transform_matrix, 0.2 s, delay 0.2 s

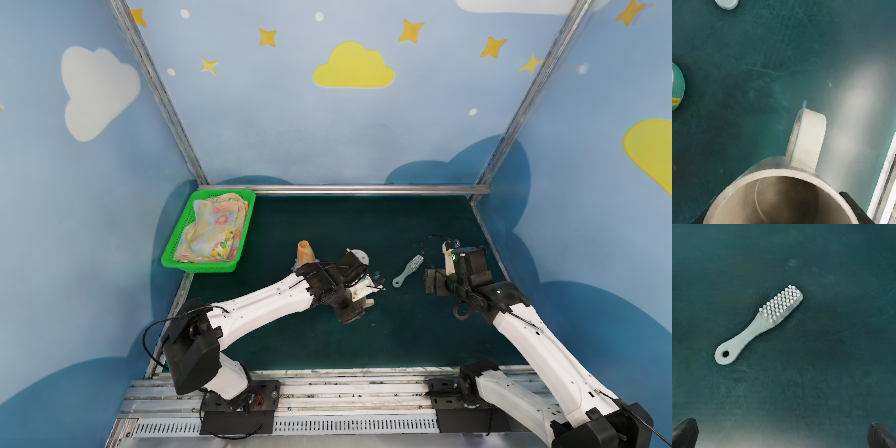R 269 -262 167, 63 1 -77, 2 -100 0, 93. L 196 -1 144, 17 -41 -90, -93 -36 -1, 60. Camera -117 63 877, 64 -2 -77, -1 -100 1
right matrix: 0.774 0.015 0.633 0.269 0.013 -1.000 0.008 -0.262 0.633 0.002 -0.774 0.167; gripper: 0.093
left matrix: 0.317 -0.934 0.166 0.196 -0.839 -0.357 -0.411 -0.001 0.443 -0.009 -0.896 0.144; gripper: 0.060

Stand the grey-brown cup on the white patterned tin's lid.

right matrix: 0.773 0.016 0.634 0.269 0.013 -1.000 0.010 -0.262 0.634 0.001 -0.774 0.167; gripper: 0.094
left matrix: 0.538 -0.810 0.232 0.256 -0.740 -0.586 -0.329 -0.005 0.403 0.005 -0.915 0.149; gripper: 0.019
